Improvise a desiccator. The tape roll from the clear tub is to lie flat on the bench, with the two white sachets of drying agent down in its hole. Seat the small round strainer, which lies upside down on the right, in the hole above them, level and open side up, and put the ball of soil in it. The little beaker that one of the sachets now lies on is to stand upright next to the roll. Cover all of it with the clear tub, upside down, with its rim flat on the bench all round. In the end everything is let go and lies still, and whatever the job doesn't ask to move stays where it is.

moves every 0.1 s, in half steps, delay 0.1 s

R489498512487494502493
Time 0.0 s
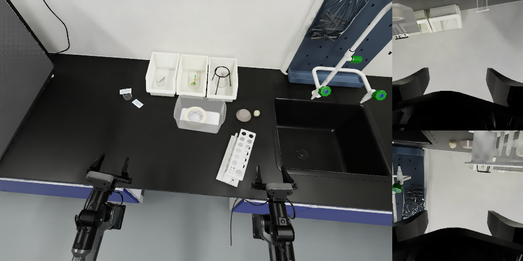C561 R574688318503504600400508502086 L425687327515503599402485516086

R476496526472488505493
R464488540463482505487
R457464545467480507491
R448450556469480506483
R442450564469482506487
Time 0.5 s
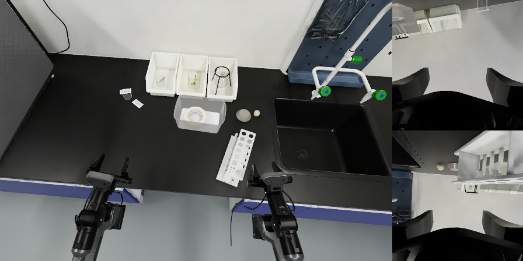C561 R568693323493528596401505491068 L425687327515503599402485516086

R456454551481488505493
R455452553486492504481
R449450559488494500481
R442446566488496500490
R446440573493502501484
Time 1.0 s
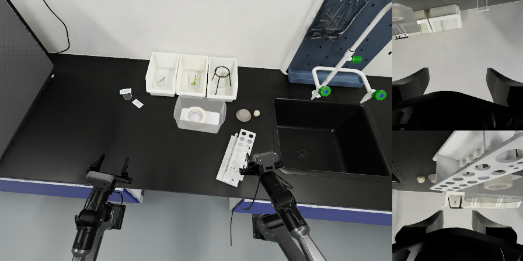C561 R558690333483547587402500480041 L425687327515503599402485516086

R450440577496506500484
R453440579498508499491
R456442579499510497500
R457442577502512497500
R459440578504514497500
